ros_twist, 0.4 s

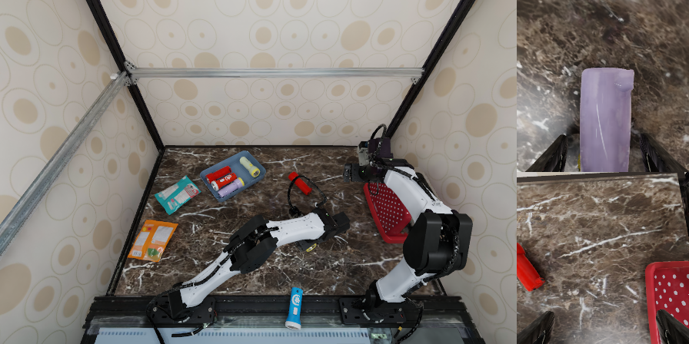R 437 -321 172, 56 -2 -83, -4 -100 0, 93. L 248 -111 18, 33 13 -94, 53 -84 7, 63. Camera -124 68 879, 63 -1 -78, 0 -100 1

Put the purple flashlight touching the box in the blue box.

right_twist: {linear: {x: 0.000, y: 0.000, z: 0.000}, angular: {x: 0.00, y: 0.00, z: 0.00}}
right_gripper: {position: 0.093}
left_twist: {linear: {x: 0.003, y: 0.001, z: -0.001}, angular: {x: 0.01, y: 0.00, z: 0.00}}
left_gripper: {position: 0.000}
